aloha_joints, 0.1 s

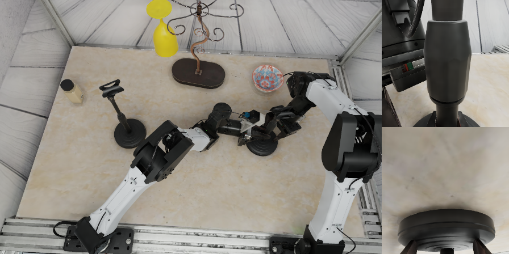R joints 2 131 101 -75 -21 57, 374 -234 33, -25 35 -90, -85 -53 3, 56. L joints -43 153 95 54 54 1, 356 -208 64, -12 -99 -4, -99 12 3, 16. Camera 15 41 829, 42 1 -91, 5 -100 1
[-0.746, 2.677, 1.664, 0.946, 0.945, 0.016, 0.17, 0.038, 2.292, 1.763, -1.308, -0.360, 1.003, 0.58]

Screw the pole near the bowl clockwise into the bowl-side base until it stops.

[-0.737, 2.697, 1.719, 0.847, 1.030, 0.047, 0.00, 0.035, 2.339, 1.729, -1.223, -0.291, 0.984, 0.58]
